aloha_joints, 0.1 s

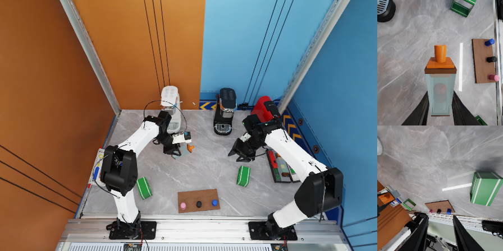R joints 17 91 80 -70 -23 43, 278 -153 168, 2 42 -91, -40 -83 -39, 45. L joints -18 106 88 -64 31 65, 333 113 130, -5 -51 -86, -99 -6 10, 37. Camera -123 59 877, 64 1 -76, 1 -100 0
[-0.306, 1.852, 1.537, -1.116, 0.533, 1.142, 0.39, 0.292, 1.583, 1.403, -1.227, -0.409, 0.746, 0.47]

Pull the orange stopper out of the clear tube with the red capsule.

[-0.297, 1.828, 1.506, -1.096, 0.640, 1.210, 0.00, 0.368, 1.541, 1.434, -1.169, -0.424, 0.930, 0.47]
